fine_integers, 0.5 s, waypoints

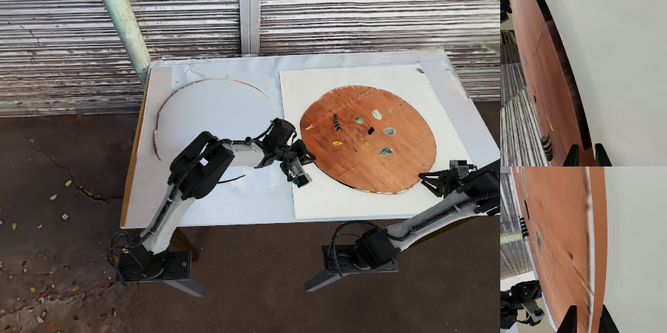R 243 -558 29, 62 59 -52, -38 -35 -85, 16. L 330 -201 26, 8 -85 -52, -7 52 -85, 13. Camera -151 24 860, 48 -1 -88, -4 -100 0
24267,-55844,2897,-19761,8592,-4739,1628,33025,-20121,2612,-1591,27052,-15207,1311

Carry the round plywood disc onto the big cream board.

24372,-55696,3506,-19751,8575,-4771,3569,32991,-20469,3020,-1546,27086,-15193,3609
